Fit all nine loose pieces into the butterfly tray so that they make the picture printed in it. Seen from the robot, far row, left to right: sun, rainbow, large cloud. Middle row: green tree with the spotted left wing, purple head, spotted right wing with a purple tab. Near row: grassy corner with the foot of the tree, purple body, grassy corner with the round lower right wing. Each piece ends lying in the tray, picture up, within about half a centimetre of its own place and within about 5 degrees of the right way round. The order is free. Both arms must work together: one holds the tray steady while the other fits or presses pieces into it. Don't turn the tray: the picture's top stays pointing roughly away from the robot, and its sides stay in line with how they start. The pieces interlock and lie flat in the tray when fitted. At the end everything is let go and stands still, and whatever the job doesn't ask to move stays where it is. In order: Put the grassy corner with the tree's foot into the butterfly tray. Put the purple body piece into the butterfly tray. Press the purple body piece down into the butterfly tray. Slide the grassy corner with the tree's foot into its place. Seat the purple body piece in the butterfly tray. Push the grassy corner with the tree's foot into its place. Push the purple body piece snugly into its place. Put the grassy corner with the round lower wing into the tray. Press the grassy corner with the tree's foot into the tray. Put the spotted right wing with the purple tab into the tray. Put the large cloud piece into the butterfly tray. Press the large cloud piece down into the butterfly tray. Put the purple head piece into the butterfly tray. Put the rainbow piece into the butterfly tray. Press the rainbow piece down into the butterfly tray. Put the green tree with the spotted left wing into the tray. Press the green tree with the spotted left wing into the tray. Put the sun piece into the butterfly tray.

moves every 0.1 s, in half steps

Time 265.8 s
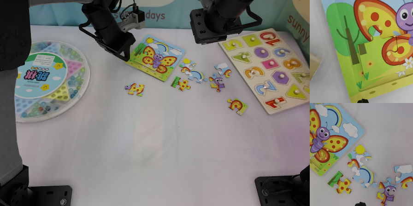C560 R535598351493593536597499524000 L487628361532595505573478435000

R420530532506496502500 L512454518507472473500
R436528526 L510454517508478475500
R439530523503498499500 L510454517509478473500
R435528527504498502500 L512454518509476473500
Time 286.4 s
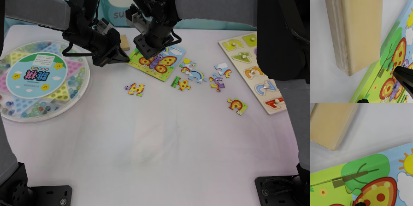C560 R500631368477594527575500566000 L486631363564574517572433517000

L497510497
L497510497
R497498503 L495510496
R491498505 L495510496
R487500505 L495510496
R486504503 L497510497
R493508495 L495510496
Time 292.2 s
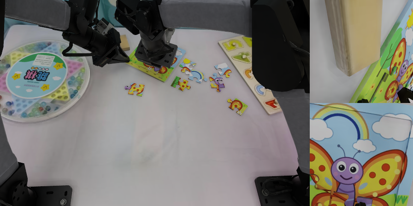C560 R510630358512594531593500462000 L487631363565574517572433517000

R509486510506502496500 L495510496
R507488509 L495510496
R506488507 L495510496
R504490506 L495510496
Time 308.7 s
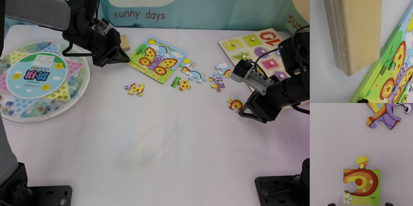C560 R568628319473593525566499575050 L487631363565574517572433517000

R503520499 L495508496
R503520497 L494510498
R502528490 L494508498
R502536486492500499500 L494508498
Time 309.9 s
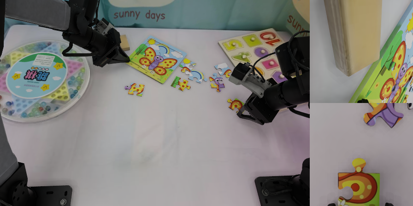C560 R569632320473593525566499575050 L487631363565574517572433517000

R500506494 L494508498
R502506494 L494510498
R500506494 L494510498
R500506494 L495508496
R500506494 L495508496
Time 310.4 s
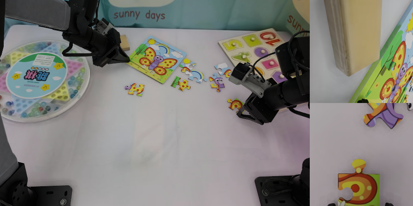C560 R569632320472593525566499575050 L487631363565574517572433517000

R502506494 L494510498
R502506494 L494510498
R502506494 L494508498
R503506493 L494508498
R503506493 L494508498
R503506493496502498495 L494508498
R503506493496502498495 L494508498
R505506493497502497494 L495510496
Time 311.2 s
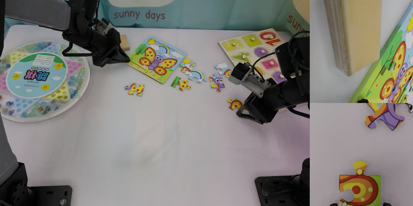C560 R568632320472593525566500575045 L487631363565574517572433517000

R505506493497502497494 L495508496
R505506493497502497494 L494508498
R507504494497502497494 L494510498
R507504492497502497494 L494508498
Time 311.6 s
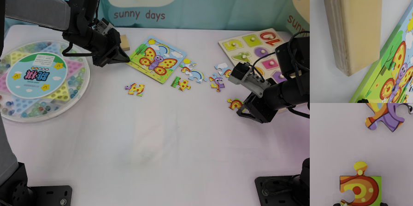C560 R568632320471592525566500575040 L487631363565574517572433517000

R507504492495502496495 L495510496
R506504491495502496495 L494508498
R504486502505502498507 L494508498
R502468512515502500500 L494508498
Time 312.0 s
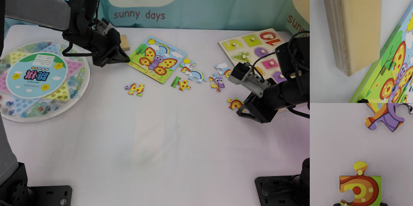C560 R568632320472592526566499575040 L487631363565574517572433517000

R501454518523502501500 L494508498
R498440525528502505500 L495510496
R491432527521512506500 L494508498
R488430523512524507500 L494508498
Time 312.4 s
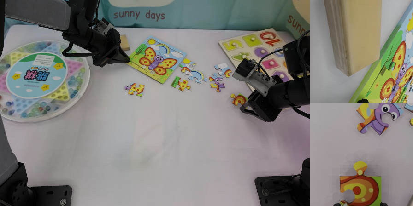C560 R569627321473590533568493573040 L487631363565574517572433517000

R470434527506536507500 L494508498
R453430541507546509500 L495510496
R436436556509554510500 L495508496
R431450563506562511500 L494510498
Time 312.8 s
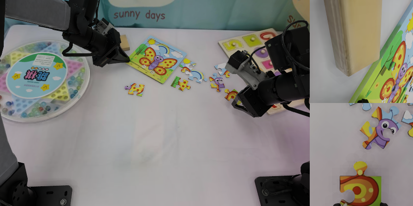C560 R561623322479592534578495562040 L487631363565574517572433517000

R429460568506564511500 L494510498
R426458576510566513500 L494508498
R421452582515568515500 L494510498
R415450582517566516500 L494508498
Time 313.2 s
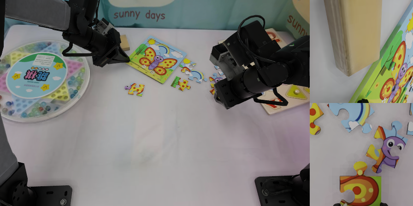C560 R551624327490593534591495541040 L487631363565574517572433517000

R414452579517566518500 L494508498
R413454575515566517500 L494510498
R417458570512566513500 L494508498
R421462561509564510500 L494508498
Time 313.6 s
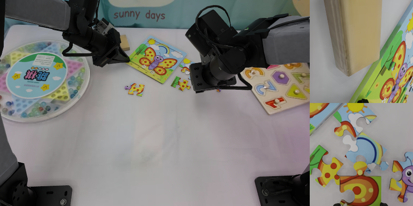C560 R538623336498592539599497514040 L487631363565574517572433517000

R424466553507562509500 L495508496
R428468549505560509500 L495508496
R430470545504560506500 L495510496
R432472544503562503500 L494508498
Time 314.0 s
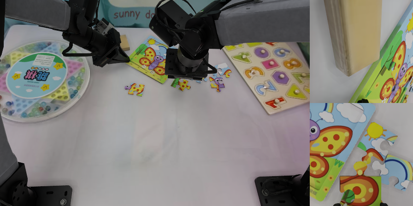C560 R524622344505592538599499488040 L487631363565574517572433517000

R435476538503560503500 L494508498
R444480531502556501500 L494508498
R466480519501544498500 L494508498
R478488512501542498500 L494508498
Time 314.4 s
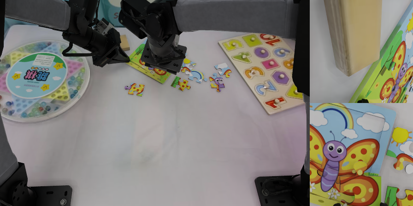C560 R514622349513593536594501465040 L487631363565574517572433517000

R484494507501538498500 L494508498
R482498508501536498500 L494508498
R487496505502528496500 L495510496
R493494501503518497500 L495508496
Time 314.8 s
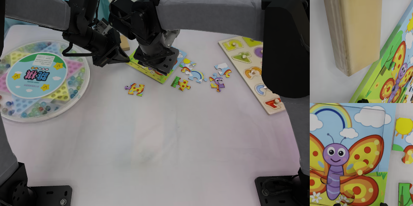C560 R511625351518593532587500452040 L487631363565574517572433517000

R498494499503512497500 L494508498
R497494501503508497500 L494508498
R495500502503506497500 L494508498
R494502504503506497500 L495508496
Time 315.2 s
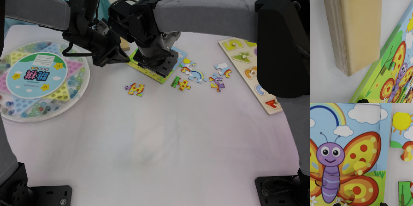C560 R511627350520593531586499449040 L487631363565574517572433517000

R492500503505504498500 L494510498
R491492505506504500500 L494510498
R491488507506502500500 L494508498
R493486508506502500500 L494508498
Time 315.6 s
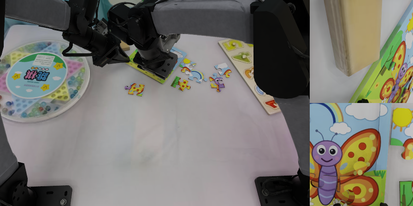C560 R511628350521593530585498448040 L487631363565574517572433517000

R493486508506502500500 L494508498
R493486508506502500500 L494508498
R493486508506502500500 L495510496
R493488508506502500500 L495508496
R493488506 L495510496
R496492505 L494510498
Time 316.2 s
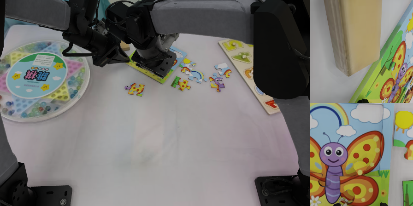C560 R510627351520592533585500447040 L487631363565574517572433517000

L494508498
L494508498
R506502496 L494508498
R503502497 L494508498
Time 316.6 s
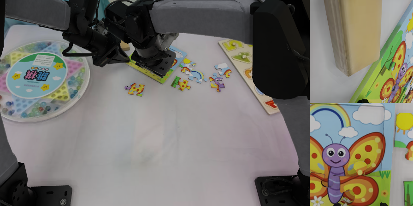C560 R510626351520592533585500447040 L487631363565574517572433517000

L494508498
L494508498
L494510498
L494508498
R499506497500502500500 L494508498
R497512497500506500500 L495508496
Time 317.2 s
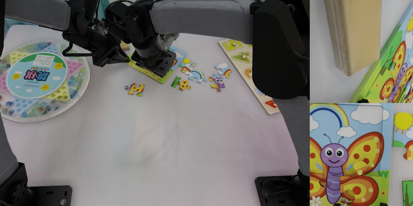C560 R510627351521592533585500447040 L487631363565574517572433517000

R496514494500508500500 L495510496
R493516495500506500500 L494508498
R493514495 L494508498
R494508498 L494510498
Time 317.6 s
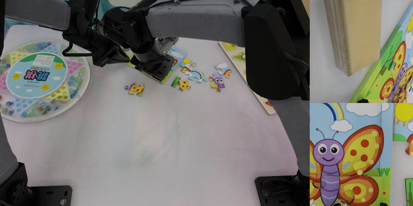C560 R510629349523592531583499444040 L487631363565574517572433517000

R496504500 L494508498
R497502501 L494508498
R497502501 L494510498
R497502501 L495508496
R497502501 L495508496
R497502501 L494508498
L494510498
L494508498
L494508498
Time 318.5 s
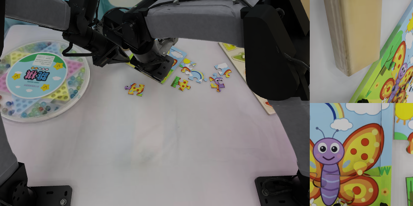C560 R509630349522592532583499444040 L487631363565574517572433517000

L494508498
L494510498
L494510498
L494508498
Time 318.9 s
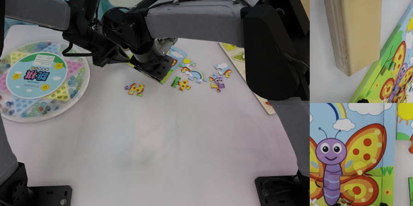C560 R509630350522592532583500444040 L487631363565574517572433517000

L495508496
L495508496
L494508498
L494508498
L494508498
R500500500 L494508498
R497500501 L494510498
L494508498
L495510496
L494508498
L494508498
L494510498
L495510496
L494508498
L494508498
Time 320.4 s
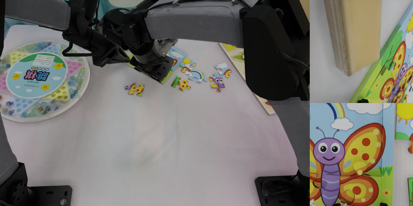C560 R509630349522592532583499444040 L487631363565574517572433517000

L494508498
L494510498
L494510498
L494508498
L494508498
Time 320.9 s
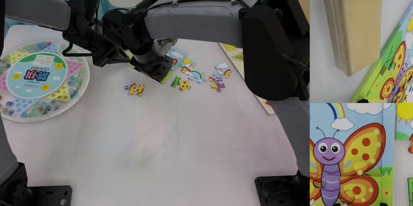C560 R509630349523592532583499444040 L487631363565574517572433517000

R497498501499502502514 L495508496
R498498499499502502505 L495508496
L494508498
R503500497 L494508498
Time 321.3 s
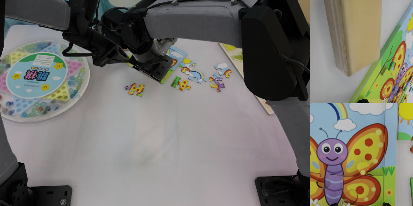C560 R509630350522592532583500444045 L487631363565574517572433517000

R503500497 L494508498
R503500497 L495510496
R503500497 L494510498
R500486500501500503500 L494508498
R497470501504500506500 L494508498
R497460503505500509500 L494508498
R494450504507500509500 L494508498
R501452513507500509500 L494510498
R507452525507500509500 L494510498
R508452523507500509460 L494508498
R505452519507498509460 L495510496
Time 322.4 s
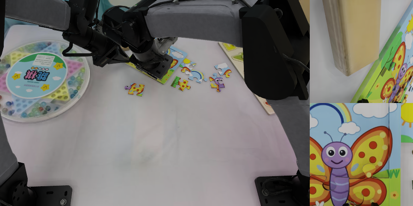C560 R509630351521592533582501443012 L487631363565574517572433517000

R505454513505498509477 L494510498496496505500
R503456508506496507500 L494508498497496503500
R501456507506496507500 L493508497497496503500
R501456507506496507500 L493508497497496503500
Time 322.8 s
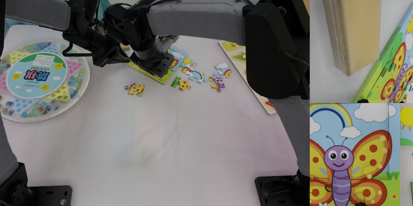C560 R509628352520592534582503443000 L487631363565574517572433517000

R501462507504496506500 L494508498
R505490504499498502500 L495510496497498503500
R507522499495498496500 L495508496
R507542494492500493500 L494508498
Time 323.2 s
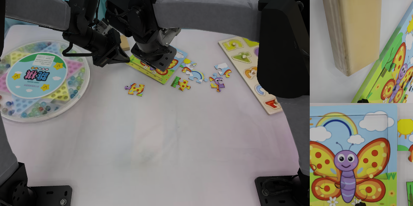C560 R510623353518592535582506444000 L487631363565574517572433517000

R506550491493500491500 L495508496
R506554491491500490500 L495508496
R507562492492500488500 L495508496
R507564492490500487500 L495508496
R508566490490500487500 L497508497
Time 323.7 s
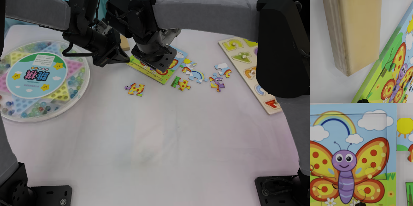C560 R510624353519592535582505444000 L487631363565574517572433517000

R508564490490500487500 L497508497
R506556491491500490500 L495508496
R502532494496500494500 L495508496
R498510499498500499500 L495510496497498503500
R496496500501500503500 L497508497
R495480502505500504500 L495508496
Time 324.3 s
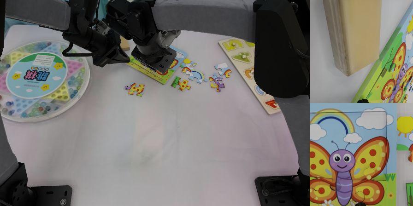C560 R510625352519592534582504444000 L487631363565574517572433517000

R490476492501500503500 L495508496
R488476482500500500500 L495508496497498503500
R488482476497500497500 L495508496
R489486480 L495508496
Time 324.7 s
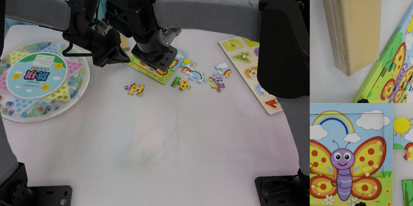C560 R510622352519592534583504444000 L487631363565574517572433517000

R485486479497502497500 L495508496
R486490477498502495500 L495508496
R486494475496504494500 L497508497
R490500472494504493500 L497508497
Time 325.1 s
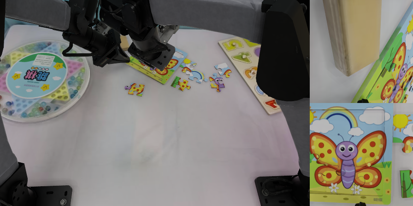C560 R508619350519592534583504445000 L487631363565574517572433517000

R491506475495504491500 L495508496
R496514479495504491500 L495508496
R498520484494504493500 L495508496
R498524488496504494500 L497508497
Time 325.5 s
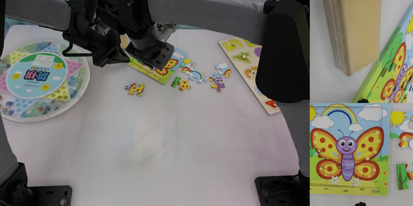C560 R507617348519592534584503445000 L487631363565574517572433517000

R497524490496504494500 L495508496
R497524490496504494500 L495508496
R497524490496504494500 L495508496
R497524492496504494500 L497508497
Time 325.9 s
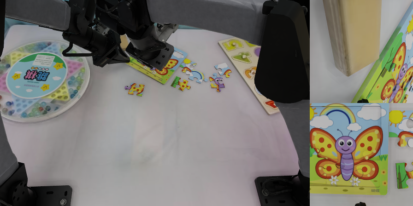C560 R507617348520592533583502444000 L487631363565574517572433517000

R497524492498502495500 L497508497
R500518496 L495508496
R501506498 L495508496
L495508496
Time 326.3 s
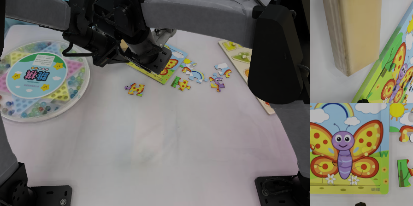C560 R507620347522592532583500444000 L487631363565574517572433517000

R504502502 L495508496
R504502502 L495508496
L495508496
R504502502 L495508496
L495508496
L495508496
L497508497
L497508497
L497508497
L495508496
L495508496
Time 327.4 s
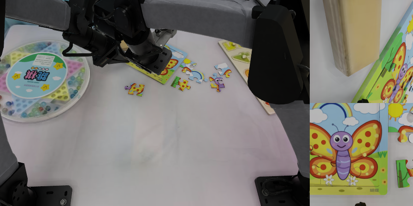C560 R507620347522592532583500444000 L487631363565574517572433517000

L495508496
L495508496
L495508496
R495498513500484500500 L495508496
R492498525500468500500 L497508497
R488498534499454502500 L495508496
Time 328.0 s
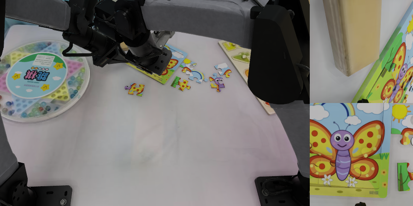C560 R507622347522592532587496450000 L487631363565574517572433517000

R484490543500446504500 L495508496
R478478549503444508500 L495508496
R469466550504442512500 L497508497
R463458548504438517500 L497508497
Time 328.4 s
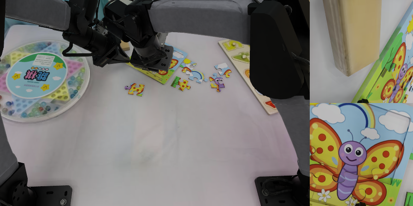C560 R508627352518592534596491473000 L487631363565574517572433517000

R461452547506438517500 L495508496
R463448550505438519500 L495508496
R460448551505438519500 L495508496497498503500
R458448550505436519500 L495508496
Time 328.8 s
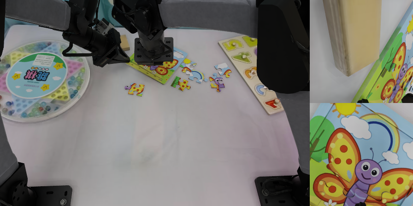C560 R508627358509594534600491500000 L487631363565574517572433517000

R459450548506436517500 L495508496
R458448545508436518500 L495508496
R458448545507434520500 L497508497
R457448547507434520500 L497508497
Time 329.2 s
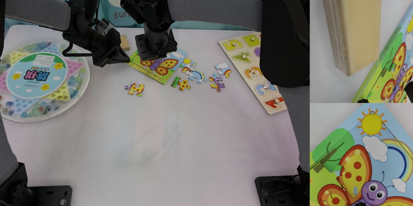C560 R507627363499595532596492527000 L487631363565574517572433517000

R455448551507434520500 L495508496
R452450549509434521500 L495508496
R447454550509434521500 L495508496
R451476541508436518500 L495508496
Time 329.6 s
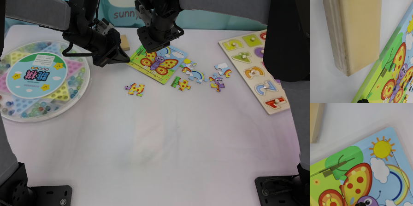C560 R505624368487594530585495552000 L487631363565574517572433517000

R456494534507442516500 L495508496
R460498523505456515500 L495508496
R461496521506470517500 L497508497
R459490520508480518500 L495508496
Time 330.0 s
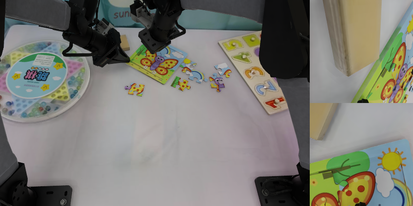C560 R505626369483595526575495566000 L487631363565574517572433517000

R460490523508488518500 L495508496
R466498521506492517500 L495508496
R469504518504492517500 L497508497
R470504516504492517500 L497508497
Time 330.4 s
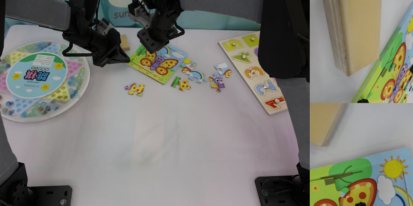C560 R504627370481594527573495568000 L487631363565574517572433517000

R472502515503494514500 L495508496
R475500514503494514500 L495508496
R476498512503494514500 L495508496
R475494514503494514500 L495508496
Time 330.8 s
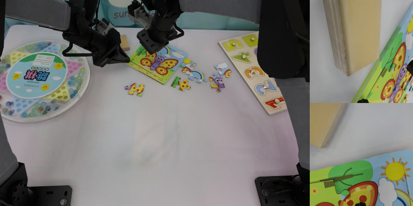C560 R503628371480594527573496568000 L487631363565574517572433517000

R476494512503494514500 L495508496
R478494511502496512500 L495508496
R485496509503496510500 L497508497
R491496507502498505500 L495508496
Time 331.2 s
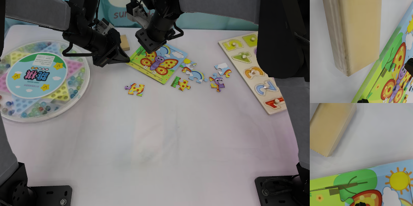C560 R501628372475593527572499569000 L487631363565574517572433517000

R494496504 L495508496
L495508496
L497508497
L495508496
L495508496
R501504498498500499500 L495508496
R502510496 L497508497
R503514497497500497500 L497508497
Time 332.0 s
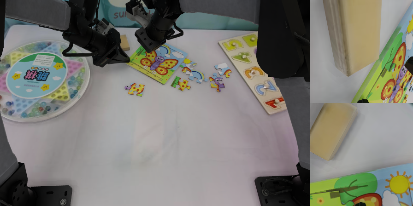C560 R500628372474592528572499570000 L487631363565574517572433517000

R503518497 L495508496
R504522495495500496500 L495508496
R503514497 L495508496
R502508496 L495508496
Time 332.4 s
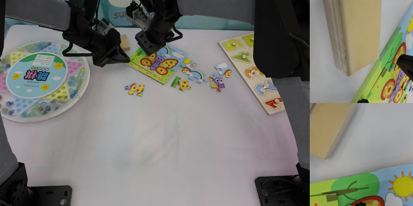C560 R501631372475593526572499570000 L487631363565574517572433517000

R501500498 L495508496
L495508496
L497508497
L495508496
L495508496
L495508496497498503500
L497508497
L495508496
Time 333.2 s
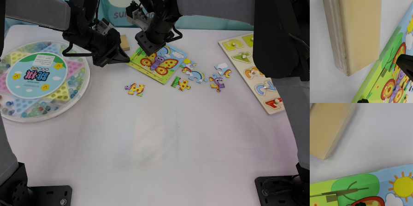C560 R501630372475593526572499570000 L487631363565574517572433517000

L495508496
L495508496
L497508497
L495508496
